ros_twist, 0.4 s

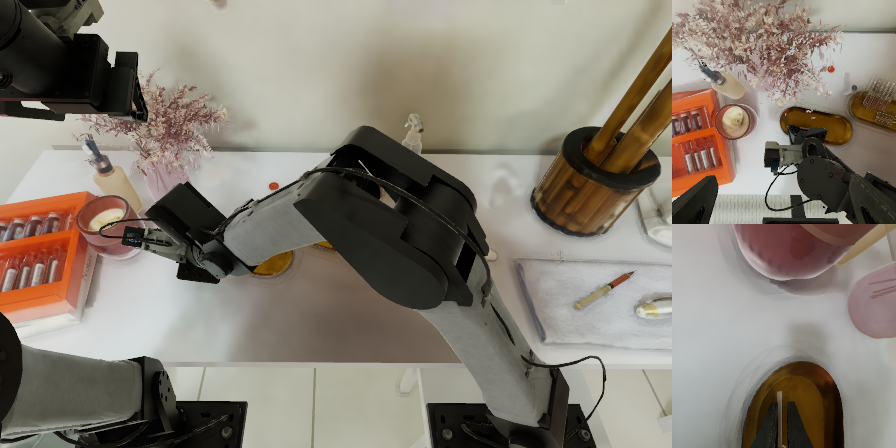R 288 254 24, 49 50 -71, 86 -14 49, 8. L 271 273 320, 47 1 -88, 0 -100 -1, 92. Camera -89 7 573, 62 0 -78, 1 -100 1

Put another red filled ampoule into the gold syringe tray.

right_twist: {linear: {x: -0.001, y: -0.194, z: 0.004}, angular: {x: -0.01, y: 0.39, z: -0.98}}
right_gripper: {position: 0.008}
left_twist: {linear: {x: 0.000, y: 0.000, z: 0.000}, angular: {x: 0.00, y: 0.00, z: 0.00}}
left_gripper: {position: 0.092}
